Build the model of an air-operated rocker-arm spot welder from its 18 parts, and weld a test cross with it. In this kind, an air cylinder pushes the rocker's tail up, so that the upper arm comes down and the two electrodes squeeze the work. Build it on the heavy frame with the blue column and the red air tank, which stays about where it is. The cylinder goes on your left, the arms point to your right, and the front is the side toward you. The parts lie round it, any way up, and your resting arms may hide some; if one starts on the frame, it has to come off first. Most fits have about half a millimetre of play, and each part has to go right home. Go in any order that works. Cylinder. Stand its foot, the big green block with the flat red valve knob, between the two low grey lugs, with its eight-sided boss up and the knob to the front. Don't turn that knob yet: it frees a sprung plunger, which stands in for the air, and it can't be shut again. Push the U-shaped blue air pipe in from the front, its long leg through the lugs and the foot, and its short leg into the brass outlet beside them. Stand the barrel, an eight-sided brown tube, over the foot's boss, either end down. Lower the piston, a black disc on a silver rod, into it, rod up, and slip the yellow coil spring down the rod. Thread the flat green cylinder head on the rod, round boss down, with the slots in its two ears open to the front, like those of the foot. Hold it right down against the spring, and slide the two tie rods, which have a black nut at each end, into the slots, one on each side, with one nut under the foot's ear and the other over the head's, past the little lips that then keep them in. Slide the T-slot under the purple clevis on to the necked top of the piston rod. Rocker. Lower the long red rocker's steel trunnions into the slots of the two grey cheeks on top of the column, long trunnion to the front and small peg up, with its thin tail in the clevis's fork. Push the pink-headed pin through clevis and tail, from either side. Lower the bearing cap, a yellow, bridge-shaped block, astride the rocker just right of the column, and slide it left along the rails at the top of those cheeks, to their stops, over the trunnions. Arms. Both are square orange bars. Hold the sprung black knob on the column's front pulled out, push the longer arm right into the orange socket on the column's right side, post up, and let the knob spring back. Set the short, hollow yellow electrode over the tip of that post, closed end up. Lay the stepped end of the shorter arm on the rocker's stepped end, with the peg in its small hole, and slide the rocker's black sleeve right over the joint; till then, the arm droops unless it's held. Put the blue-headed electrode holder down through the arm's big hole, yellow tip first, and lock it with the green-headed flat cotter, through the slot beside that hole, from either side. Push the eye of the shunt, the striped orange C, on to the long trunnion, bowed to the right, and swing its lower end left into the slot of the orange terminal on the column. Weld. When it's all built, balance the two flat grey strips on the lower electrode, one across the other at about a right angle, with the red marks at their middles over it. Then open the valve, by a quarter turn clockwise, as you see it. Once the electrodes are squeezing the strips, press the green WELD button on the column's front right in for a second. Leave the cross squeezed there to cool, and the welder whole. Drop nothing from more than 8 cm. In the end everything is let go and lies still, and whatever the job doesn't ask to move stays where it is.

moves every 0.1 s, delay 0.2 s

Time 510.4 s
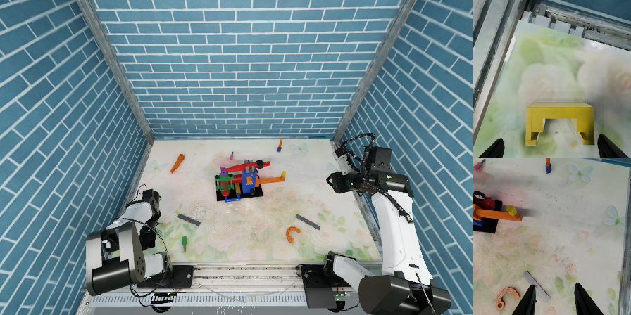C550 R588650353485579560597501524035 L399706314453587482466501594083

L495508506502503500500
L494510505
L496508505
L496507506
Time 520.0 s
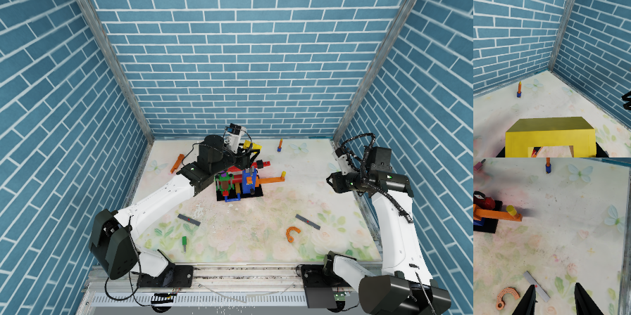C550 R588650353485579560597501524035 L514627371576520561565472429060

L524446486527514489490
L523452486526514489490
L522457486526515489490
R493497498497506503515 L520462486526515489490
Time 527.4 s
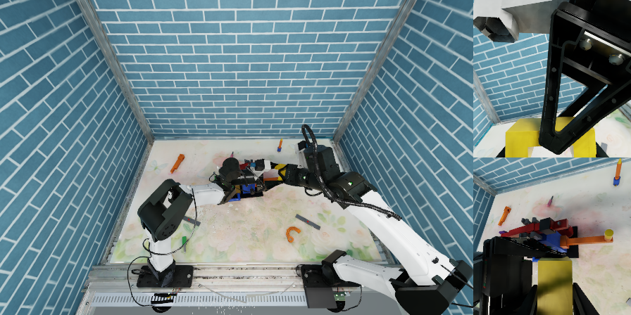C550 R540640354458564564589543515030 L540643354599488503505522403060

R501500500499500499471
hold
hold
hold
R501500498
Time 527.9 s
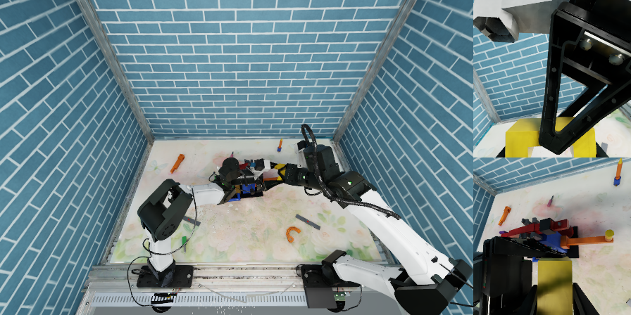C550 R540640354458565564589543515030 L540643355599488503506522403060

R501500498
R501501498
R501501498
R501500498
R501500498
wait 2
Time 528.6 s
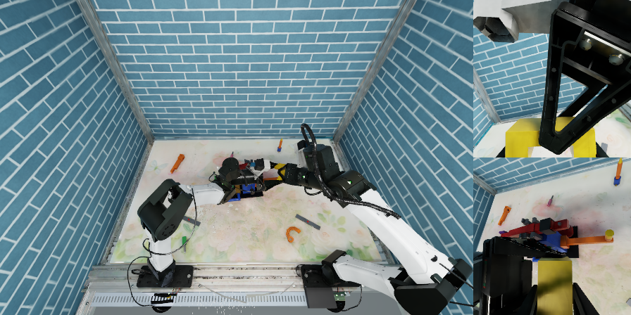C550 R540640354458565564589542515030 L540643355599488503506522403060

hold
L500501500500500500516
L500501500500500500516
L500501500500500500515
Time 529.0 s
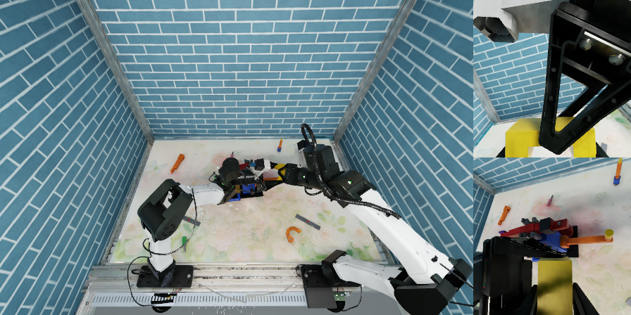C550 R540640354459565564589542515030 L540643355599488503506522403060

R498497502
R498494504503500502490 L501502500
R498494504503500502490 L501502500
R498494504503500502490 L492504500
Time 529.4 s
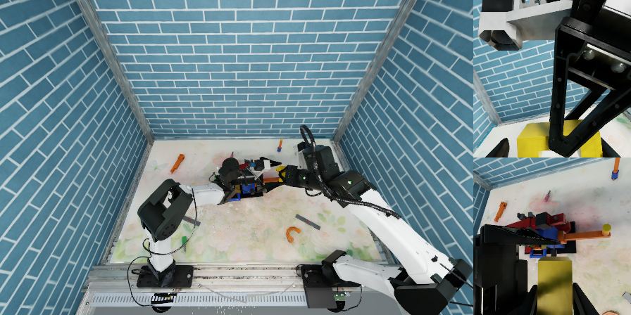C550 R541642353460568562590541514030 L540642354599487503506523403074

R498495504503500502490 L484504501
R498495503503500502490 L485502501
R498496502 L482496502
R499498501 L482492502
L482495500
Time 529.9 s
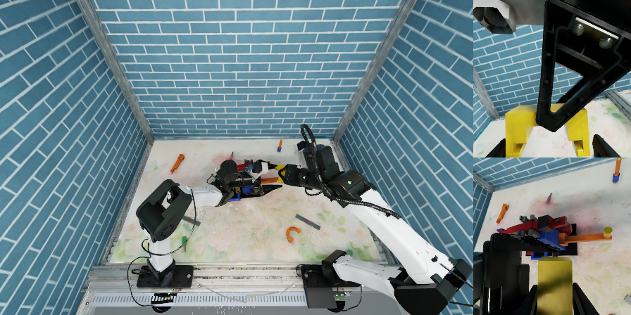C550 R540641354459566563590542515030 L538646354599489503506521402074

L487494500
R500502499 L489495500
R500503499 L489495500
R500503499 L487496501
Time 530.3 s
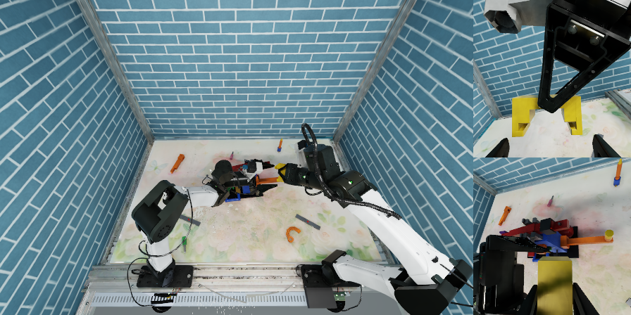C550 R540640354458565564589543515030 L534645354599488503506522403074

R501503499 L487496501
R501503500 L487496501
L489496500
L492496501
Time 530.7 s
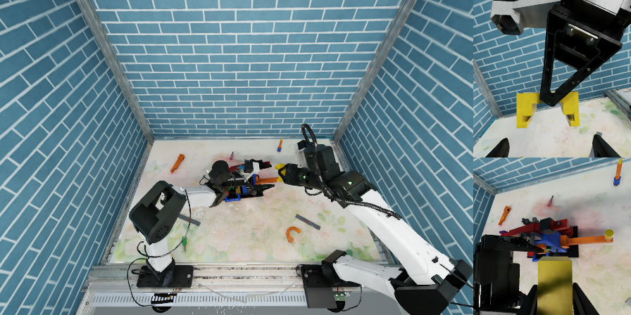C550 R540640354458565564589542515030 L531645354599488503506522403074

L495496501
L496496501
L496497502
L496497502
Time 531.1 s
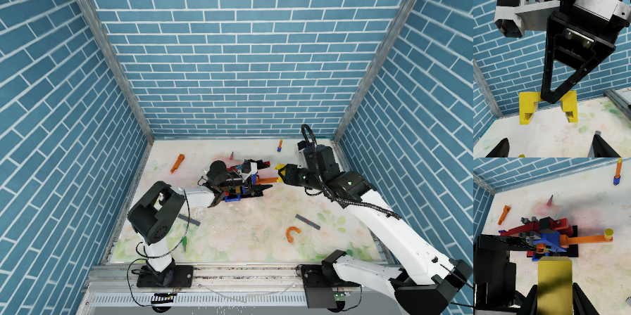C550 R540640354458565564589542515030 L530645354599488503506522403074

L497497501
L498498501
hold
hold
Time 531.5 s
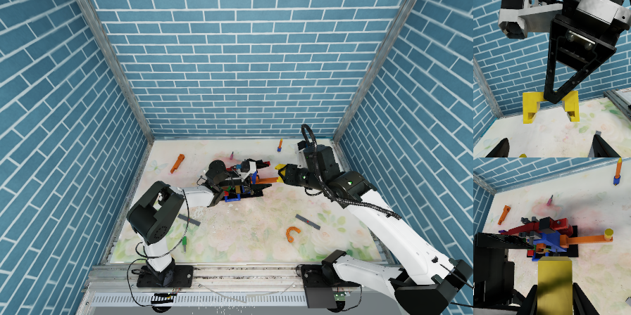C550 R540640354458565564589542515030 L529644354599487503506522403074

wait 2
L497505510497496503500
L493510520494491506500
L485511531491487509500
L479510539490483510500
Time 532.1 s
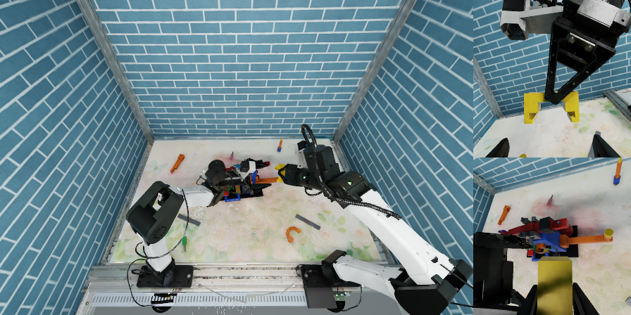C550 R540640354458565564589542515030 L528645355599488504506521402074

L482508534492485509500
R501502503497501495490 L480506533492485509500
R502505507494502489490 L477505533492485509500
R502505508493502487490 L475502532493485509500
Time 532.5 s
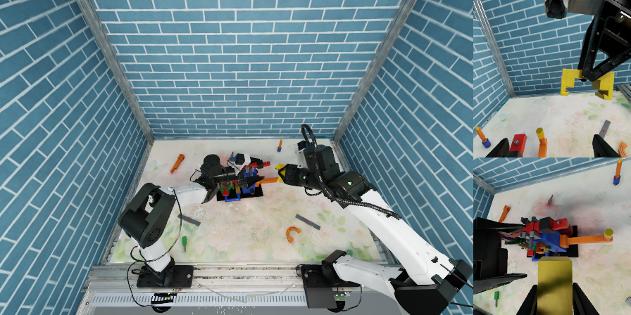C550 R540641354459565564589542515030 L521647364598497518519513403074

R498502515492502483490 L470500532493484509500
R493501519491501481490 L469501530492484509500
R490499521491500481490 L470502526493486509500
R488506522491499481490 L467503525492485509500
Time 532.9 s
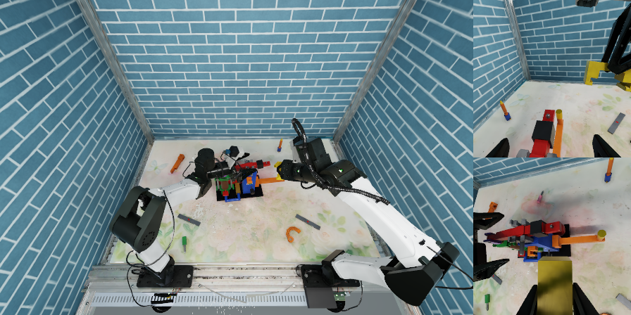C550 R539641359467573560594534510030 L512648373594506533533507406074

R488509521491499480490 L464503523492485510500
R488509519492499481490 L465502519492486509500
R486513518493499483490 L463501517492486509500
R486517516494499484490 L461502514492486510500
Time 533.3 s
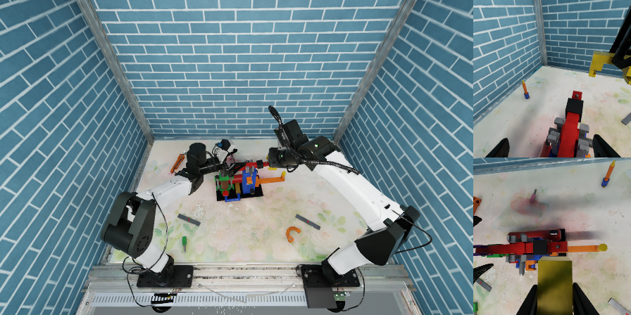C550 R532642370478581554598520509030 L501649380587516546547502412074

R487517514495499486490 L463503512492487510500
R488517511498499490490 L460503508491486510500
R490515508499499494490 L459504505491486510500
R492511506501499497490 L461504503491487509500
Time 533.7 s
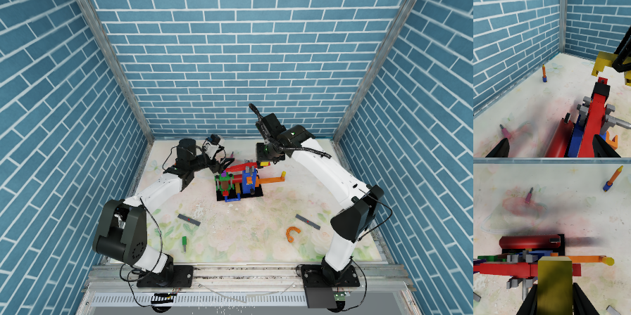C550 R525646378486585551599510510030 L488649384578527557559500419074

R494513503500499497490 L459504500491487510500
R497518499498499496490 L459504497490487510500
R499521494496499495490 L460504495490488510500
R500516494496499495490 L459504491489488510500
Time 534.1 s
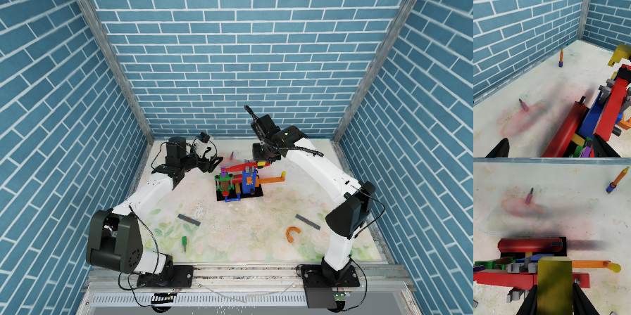C550 R523649380487585551599509510030 L475650385566538564570497429074

R499510496498499496490 L459505488489488510500
R499506497499499497490 L461505486489489509500
R499506497498499497490 L461505481488489509500
R499507496498499496490 L461505478487489510500
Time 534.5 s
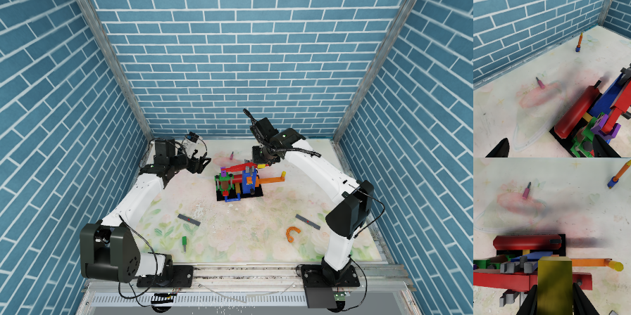C550 R523652380488586549599508510030 L460651382552550569581496441074

R500506496498499496490 L462505476487489509500
R500506496498499497490 L463505473487489509500
R502505497498500497490 L464506469486490509500
R503503498 L466506467485490509500
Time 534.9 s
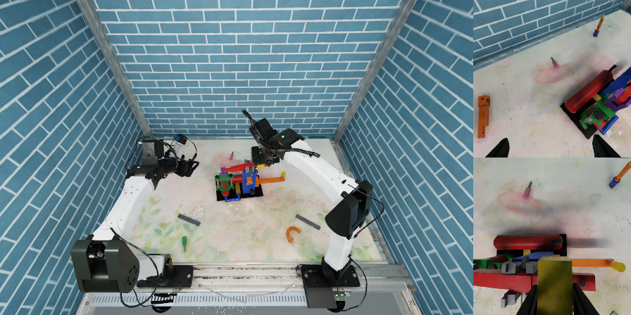C550 R522653380488586549599507511030 L449651376541559569587496451074

R503502498 L468505464485490509500
R502500499 L471506464485491508500
R500497499 L475506465486493507500
R500496500 L479506469487494506500
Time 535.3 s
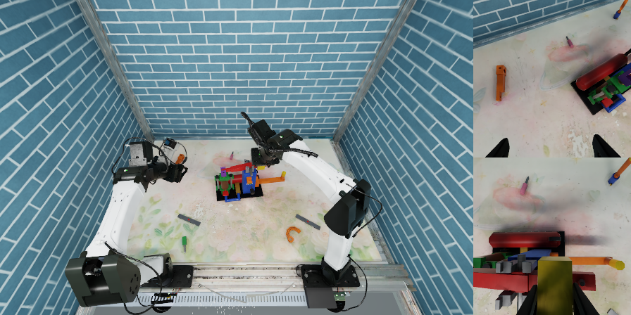C550 R523655379490588547599505511030 L438652367529569566593498463074

R499496500 L484502475490495505500
R499497500 L487499480493496503500
R499498501 L489496484496497503500
L491495487497498502500
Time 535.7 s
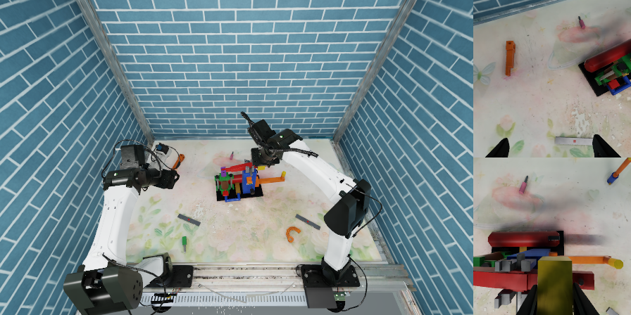C550 R523654379491588547599505511030 L432652359520576561596498470074

L493495490497498502500
L494496491497498502500
L494496492497498502500
L493496491497498502500
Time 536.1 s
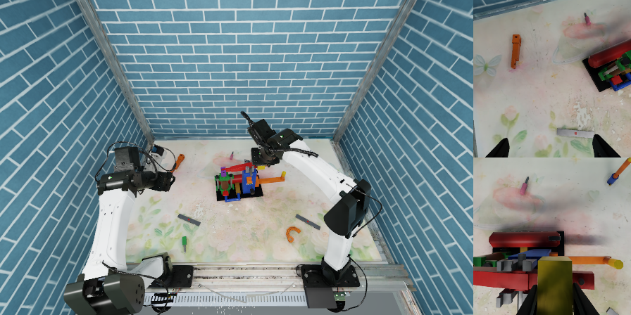C550 R523654379491587548599505511030 L429651356517577561597499474074

L494496493498499502500
L496497495
L499498497
L499499498497501501500
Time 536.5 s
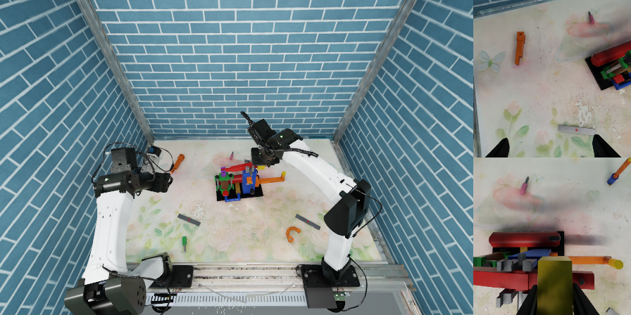C550 R523654379491587548599505511030 L427650354515577562597499477074

L499499498
L499499498
hold
L499503499
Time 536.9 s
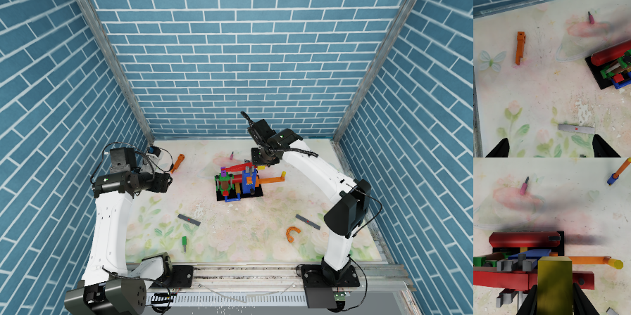C550 R523654379491587548599505511030 L427649353515577562597500477074

L499504500
hold
hold
hold
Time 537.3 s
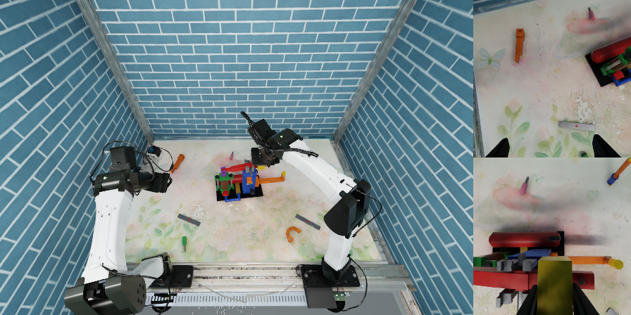C550 R523654379491587548599505511030 L427650353515579559597500476074

hold
R498501500
R497502500
R495502500
R494503501501499500490
R493503501
R493503501
R495503501
